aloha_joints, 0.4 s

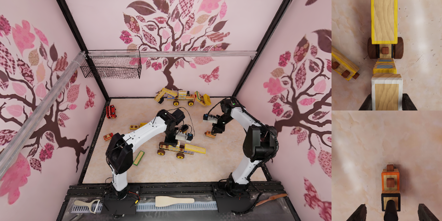R joints -1 104 80 -60 -14 -70, 355 -275 99, 9 24 -97, 93 -36 0, 58. L joints -46 106 94 -70 12 54, 232 3 151, -5 -24 -97, -98 21 0, 31. Camera -123 63 887, 63 -1 -77, -2 -100 0
[-0.811, 1.850, 1.648, -1.220, 0.210, 0.946, 0.33, -0.025, 1.824, 1.396, -1.055, -0.245, -1.218, 0.63]

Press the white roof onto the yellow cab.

[-0.810, 1.845, 1.639, -1.205, 0.209, 0.938, 0.18, -0.025, 1.824, 1.396, -1.055, -0.245, -1.218, 0.64]
